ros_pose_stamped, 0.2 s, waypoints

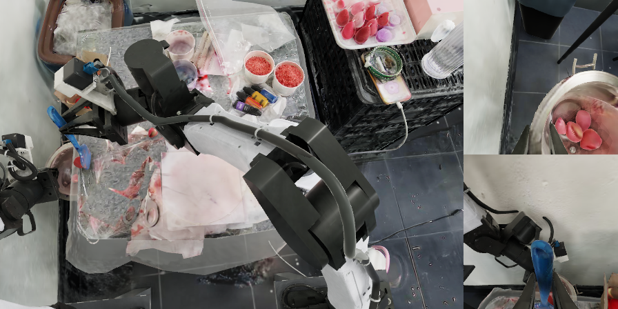R 344 224 165, -13 98 -15, 98 11 -18, 16. L 322 351 -52, 58 -6 -81, 7 -99 12, 18. Camera 118 1 682, 28 -8 -96, -10 -99 5
right_pose: {position: {x: 0.3444, y: 0.2243, z: 0.1650}, orientation: {x: -0.548, y: -0.522, z: -0.383, w: 0.530}}
right_gripper: {position: 0.0156}
left_pose: {position: {x: 0.3221, y: 0.3514, z: -0.0516}, orientation: {x: 0.950, y: 0.053, z: 0.304, w: 0.046}}
left_gripper: {position: 0.0176}

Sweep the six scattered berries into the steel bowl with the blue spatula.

right_pose: {position: {x: 0.3501, y: 0.2619, z: 0.1670}, orientation: {x: -0.556, y: -0.512, z: -0.384, w: 0.530}}
right_gripper: {position: 0.0000}
left_pose: {position: {x: 0.3218, y: 0.3514, z: -0.0513}, orientation: {x: 0.951, y: 0.049, z: 0.301, w: 0.047}}
left_gripper: {position: 0.0006}
